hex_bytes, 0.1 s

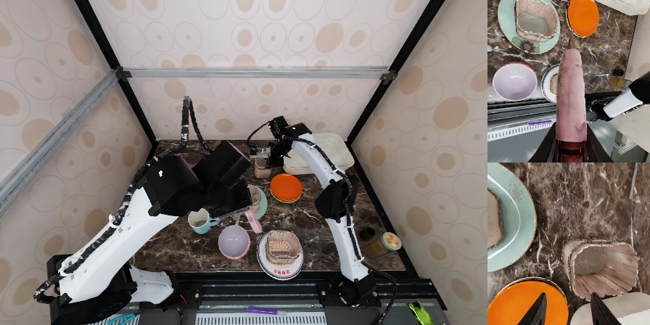R 112 651 534, -32 93 20, 2 -20 98, 44. L 5 451 231, 43 85 29, 87 -48 11, 23. Camera 794, 1 77 64, 100 -1 0

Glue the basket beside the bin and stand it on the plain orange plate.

80481C8057F38067F5864800800800800800800FFF
